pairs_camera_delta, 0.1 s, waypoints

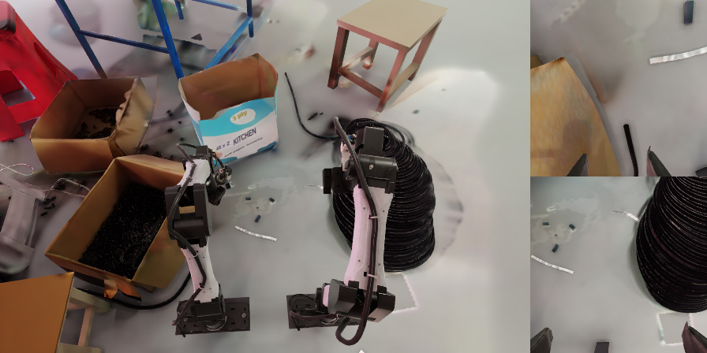R 216 18 794, 1 11 99, 100 -3 -1, 92. L -197 89 1090, 2 53 85, 83 47 -31, 40. Camera 1165, -2 -56 -83

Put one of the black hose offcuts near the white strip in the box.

R: position x=+0 y=+0 z=+0 | L: position x=+65 y=+35 z=+55 rotation rx=-4.2 ry=-1.7 rz=-4.3 grip=-1
